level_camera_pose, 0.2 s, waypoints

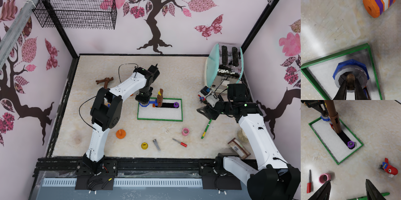R 256 740 378, -51 75 43, 65 0 76, 56. L -31 860 477, -3 100 3, 37 -2 93, 12. Camera 918, 0 87 49, 100 0 0
R564685345449575543565500576056 L492715369497600503537498593012

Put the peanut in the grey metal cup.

R564685344449575543565500576057 L492718369498600504537497593010
